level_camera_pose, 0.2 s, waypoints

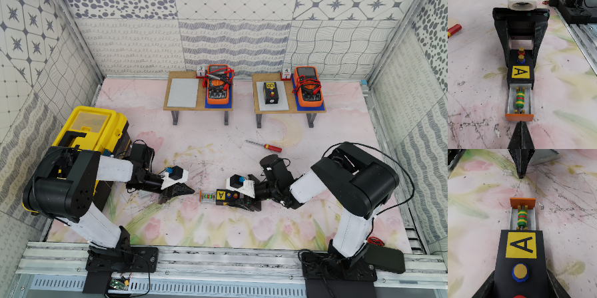R 14 842 341, -85 53 3, 4 0 100, 44. L -119 808 348, 90 42 -6, -6 -2 -100, 0. Camera 863, -1 85 53, 100 2 0
R504710335415553503504500600044 L470702337590542494494498400000

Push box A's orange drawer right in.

R504710335415553503504500600000 L470706338590543494495498400000
